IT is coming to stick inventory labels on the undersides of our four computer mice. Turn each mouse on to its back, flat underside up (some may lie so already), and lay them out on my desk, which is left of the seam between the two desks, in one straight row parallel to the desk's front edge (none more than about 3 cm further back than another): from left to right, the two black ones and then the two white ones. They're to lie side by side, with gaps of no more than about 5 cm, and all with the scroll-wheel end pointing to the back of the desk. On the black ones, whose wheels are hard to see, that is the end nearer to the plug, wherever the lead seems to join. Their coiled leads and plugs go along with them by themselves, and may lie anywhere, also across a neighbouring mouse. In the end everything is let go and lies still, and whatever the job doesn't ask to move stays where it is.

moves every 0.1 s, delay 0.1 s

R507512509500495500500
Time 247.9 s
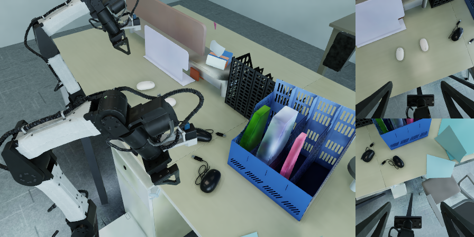C542 R499649368548587512530496405094 L447653536543589512529499404094

R514524517501491500500
R525541530501484499500
R535548539502479497500
R543551545503476495500
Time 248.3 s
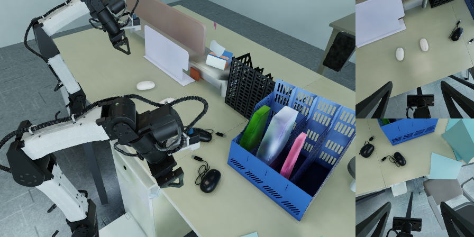C542 R501659373543589515538497407094 L447653536543589512529499404094

R548551547504474493500
R549550548505474492500
R548549549505473491500
R547550550505473491500
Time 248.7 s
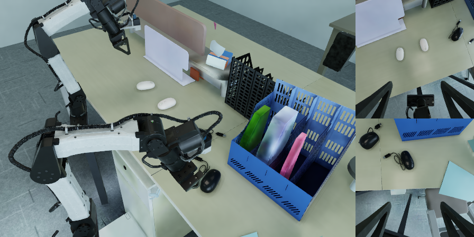C542 R512679385537589525558499419094 L447653536543589512529499404094

R545551550505473491500
R541551548505475492500
R538551546506477493500
R530543538505481494500
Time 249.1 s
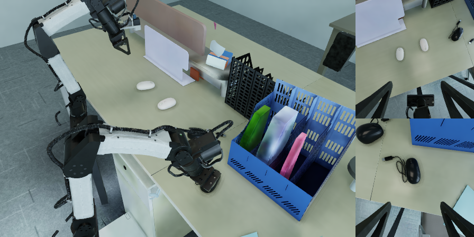C542 R524698398531588535576500435094 L447653536543589512529499404094

R524534531505485494500
R518513522505490493500
R514499516505493493500
R509494511504495495500
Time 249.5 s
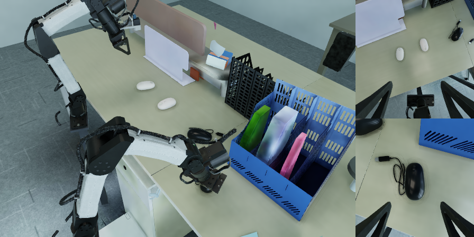C542 R529711405528587540583499444094 L447653536543589512529499404094

R506495509504496497500
R504496508503497498500
R504496508503497498500
R504496508503497498500
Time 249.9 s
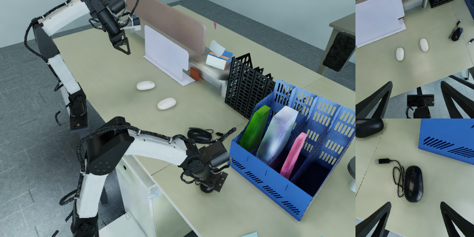C542 R530710405529586541583498445094 L447653536543589512529499404094

R504497508503497498500
R503497508503497499500
R503497507503497499500
R502497507503497499500
R502497507503497499500
R502497507503497499500
R503497507503497499500
R503497507503497499500
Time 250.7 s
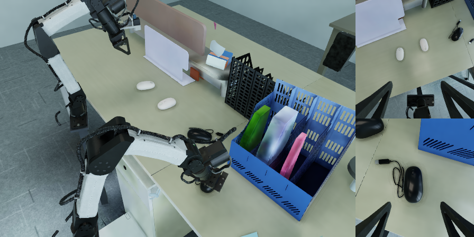C542 R530710406530586542584498445094 L447653536543589512529499404094

R503497506502498499500
R503498506
R503498505
R503498505
R503498505
R503498505
R503498505
R503498505
R503498504
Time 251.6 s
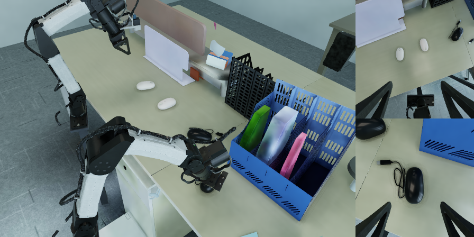C542 R530710406529586543584498446094 L447653536543589512529499404094

R503498503
R502498501
hold
hold
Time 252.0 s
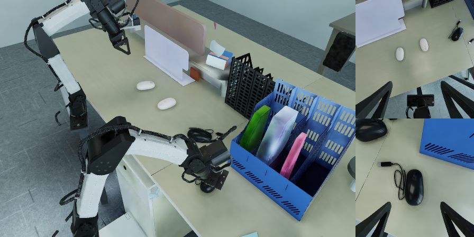C542 R531710407530585544585498447094 L447653536543589512529499404094

hold
R501513502
R501526504
R501535506
R497541505
R495537503500502502500
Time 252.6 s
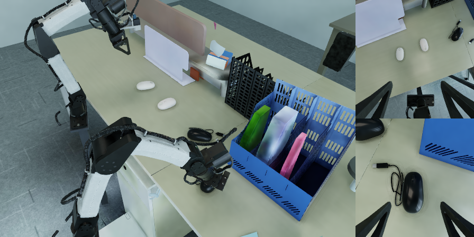C542 R533715409530584545585497448094 L447653536543589512529499404094

R496530501500503501500
R497522499500503501500
R496518499500503501500
R495515497499503502500
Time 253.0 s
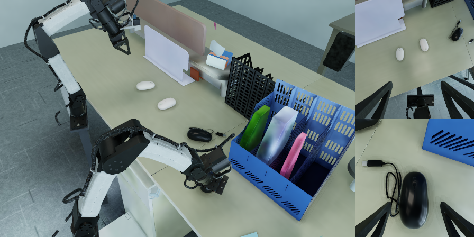C542 R533722411531584545586497448094 L447653536543589512529499404094

R492513496499503503500
R491512495498503504500
R491512495498503504500
R490512495498503504500
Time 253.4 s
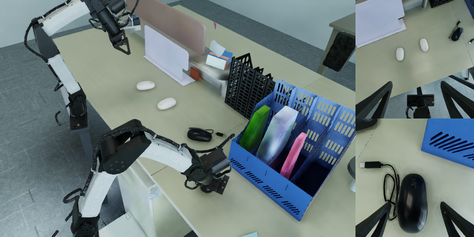C542 R534723412532583546586496448094 L447653536543589512529499404094

R490512494498503504500
R491512494498503504500
R491512494498503504500
R491512494498503504500
R490512494498503504500
R491512494498503504500
R492511494498503504500
R494509495498503503500
R494508495498502503500
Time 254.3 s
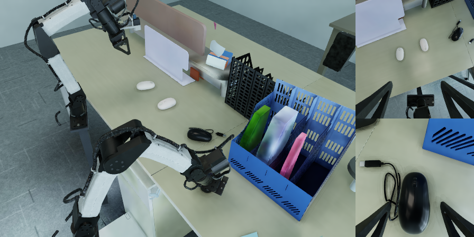C542 R533723412531583546585497448094 L447653536543589512529499404094

R494508495498502503500
R494508495498502503500
R494508495498502503500
R494508495498502503500
R494508495498502502500
R494508495498502502500
R496506496
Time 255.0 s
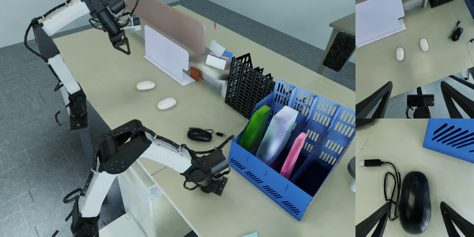C542 R532724411530584545585498447094 L447653536543589512529499404094

R499503497
R499502497
R499502497
R499502497
R499502497
R499502497
R499502498
hold
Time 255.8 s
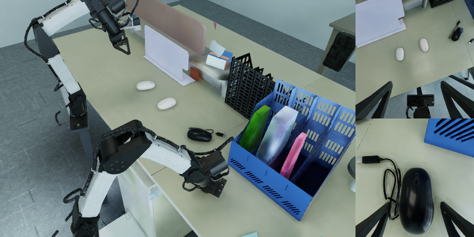C542 R531726411530585544584498447094 L447653536543589512529499404094

hold
hold
hold
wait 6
R501499500500500500460
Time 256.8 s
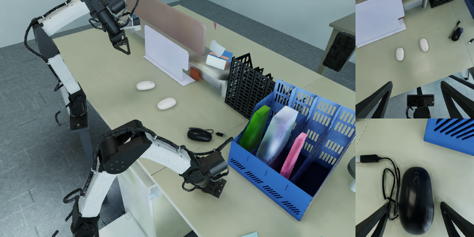C542 R531726410530585544584498446094 L447653536543589512529499404094

R501498500500500500460
R501498500500500500460
R500498500500500500460
R500499500500500500460
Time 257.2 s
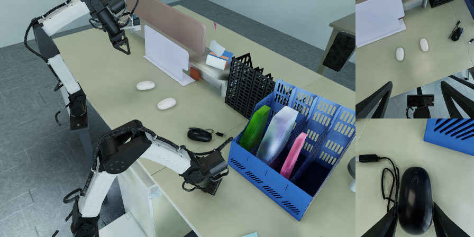C542 R531726410530585543584498446059 L447653536543589512529499404094

R500499500500500500460
R497481499502501500490 L515505497495497494500
R493464498503503500490 L530510494490495488500
R484449516515511502490 L551515487481492480500
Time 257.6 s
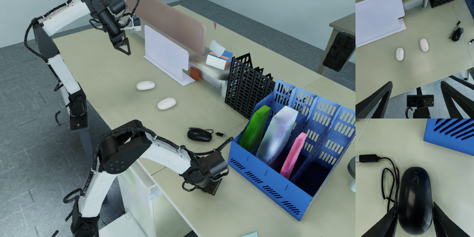C542 R531726410530585543584498446059 L448655536543589511531497405094

R477437535526520503490 L568513481475490473500
R474440554536523507490 L577510475470491469500
R478446567542524509490 L581507472466491467500
R485451570546523512490 L579505468463494468500
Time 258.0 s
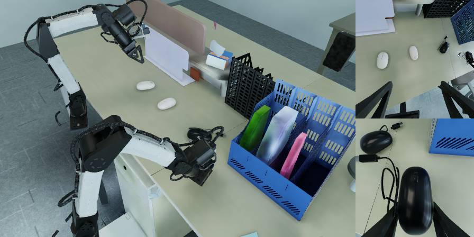C542 R522714419534578552573513433059 L463666531557582497538471412094

R488451569548521515490 L577504465461497470500
R490446569550518517490 L571503462460501473500
R491441571551514518490 L565500460460504475500
R490441571551510521490 L556498458460508479500
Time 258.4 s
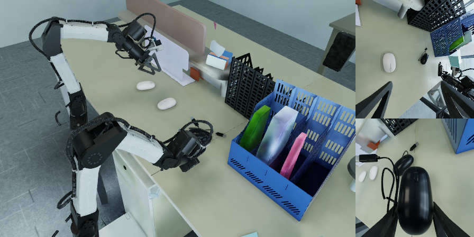C542 R514709438534562571550552431059 L482676522573564475534434433094

R488446570550505524490 L549497455460511481500
R485453567546500529490 L541498453461515484500
R483454565544496531490 L533499450462518487500
R483449563541492531490 L524499449464521491500
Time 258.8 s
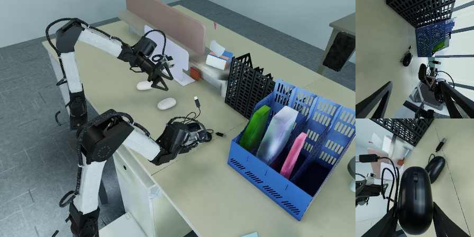C542 R508702457527538588524586456059 L496685510576541450524410463094

R486440564541489529490 L517499449466524493500
R489438555536488523490 L509497456473523495500
R490442544531488519490 L502496462478522496500
R494453526522491510490 L498488475486516495500
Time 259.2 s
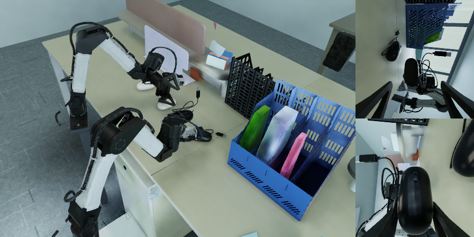C542 R503697475512517598492598484059 L502692497567521428520403490094

R498462514516494503490 L498484484492511494500
R501468507511497498490 L498484491497507494500
R502472506509497495490 L499489494499506495500
R503475506508498494490 L500492494499505496500
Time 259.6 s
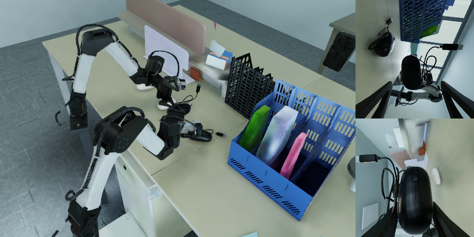C542 R501692478507508599482598493059 L502690493561513422518402498094

R503475505508498493490 L500492495499504496500
R503476505508498493490 L501493495500504496500
R503476505508498493490 L501494496500504497500
R503477505507498493490 L501495495500504497500
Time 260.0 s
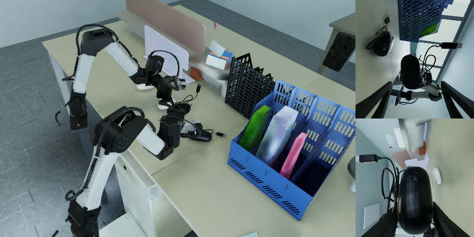C542 R501692478507508599481598494059 L502689493561512421517402498094

R503478505507498493490 L501495496500503497500
R503478505507498492490 L501495496500503497500
R503477505507498492490 L501495496500503497500
R503478505507498492490 L501495496500503497500
R503478505507498492490 L501495496500503497500
R503478505507498492490 L501495496500503497500
R503478505507498492490 L501496497500503498500
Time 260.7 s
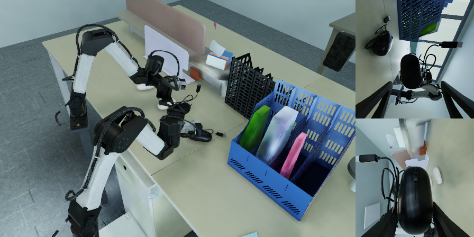C542 R501692478507507600481598494059 L501689493560512421516401498094

R503478505507498492490 L502497498
R503480504506498493490 L502498499
R502486502504499495490 L502499499
R501494501502499497490
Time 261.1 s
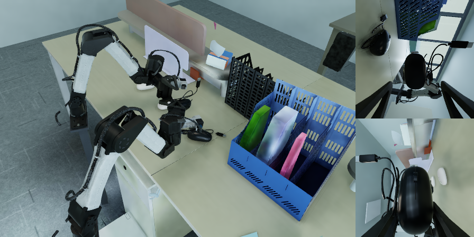C542 R502687479505502600485599499059 L501688492559511420515401498094

hold
hold
hold
hold
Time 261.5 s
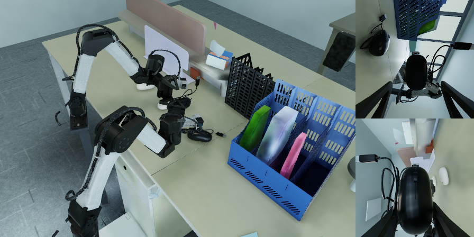C542 R501686480504501600486599500059 L502688492558510420514401498094

L500502500
hold
hold
hold
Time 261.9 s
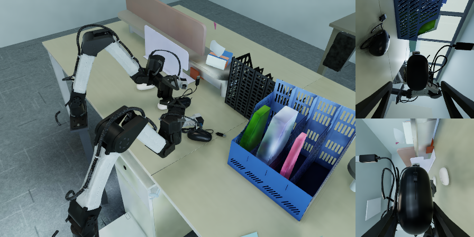C542 R501686480504501600487599500059 L502688492558510419514401498094

hold
L508502489
L516503477
L519503473
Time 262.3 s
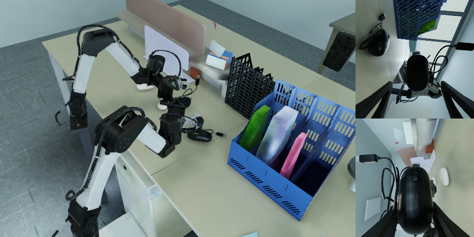C542 R501686480504501600487599500059 L503688490557510419514401497094

L520502477500497500500
L517499489500495499500
L516497496500494498500
L512497500500494498500
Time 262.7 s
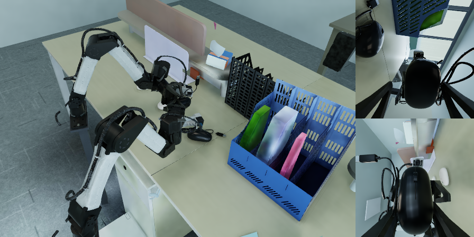C542 R501686480504501600487599500059 L506690481554511416516401497094

L509497502500495498500
L507497504500495498500
L506497504500496498500
L506496504500496498500
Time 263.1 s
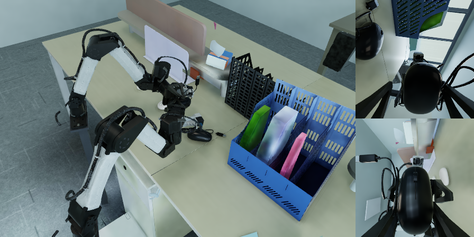C542 R501686480504501600487599500059 L508690480555511417516401498094

L505497504500496498500
L505497504501496498500
L505497504501496498500
L505497504501496498500
L505497504501496498500
L505497504501496498500
L505497504501497498500
L504497503500497498500
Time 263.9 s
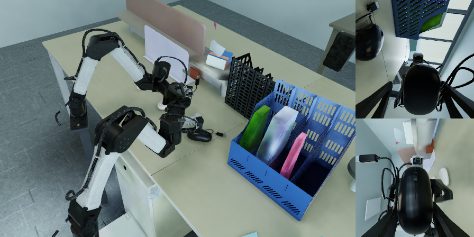C542 R501686480504501600487599500059 L508690481556511418516401498094

L503497502
L502497502
L501498502
L501499501
